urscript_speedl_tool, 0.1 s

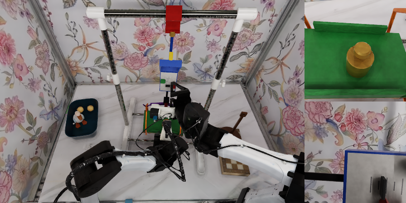R 80 536 483, -27 4 96, -4 -100 3, 89. L 60 773 436, 6 45 89, 100 2 -7, 59. Camera 887, 0 77 64, 100 0 0

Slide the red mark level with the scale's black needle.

speedl(in_tool([-0.002, 0.004, 0.000, 0.00, 0.00, 0.00]), a=5) # right
rq_move(15) # right
speedl(in_tool([0.000, 0.000, 0.000, 0.00, 0.00, 0.00]), a=5) # left
rq_move(94) # left
